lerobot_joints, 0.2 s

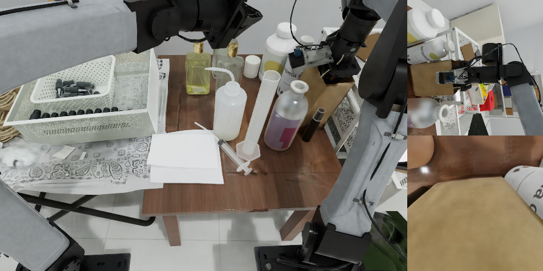R joints -17 118 108 -75 -1 -105, 401 -348 128, 9 0 -100, 100 -3 9, 22. L joints -37 92 80 -5 25 -66, 355 -125 328, 44 -86 -26, -14 -35 93, 0. Camera -98 -1 554, 62 -5 -78, -5 -100 2
{"right_j1.pos": -16.7, "right_j2.pos": 118.4, "right_j3.pos": 108.1, "right_j4.pos": -74.9, "right_j5.pos": -1.1, "right_j6.pos": -105.1, "right_grip.pos": 24, "left_j1.pos": -36.9, "left_j2.pos": 91.5, "left_j3.pos": 79.6, "left_j4.pos": -4.5, "left_j5.pos": 25.0, "left_j6.pos": -66.1, "left_grip.pos": 0}

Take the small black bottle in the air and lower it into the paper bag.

{"right_j1.pos": -16.1, "right_j2.pos": 119.2, "right_j3.pos": 107.7, "right_j4.pos": -75.1, "right_j5.pos": -0.8, "right_j6.pos": -105.0, "right_grip.pos": 12, "left_j1.pos": -37.6, "left_j2.pos": 91.9, "left_j3.pos": 78.3, "left_j4.pos": -4.3, "left_j5.pos": 23.8, "left_j6.pos": -65.1, "left_grip.pos": 0}
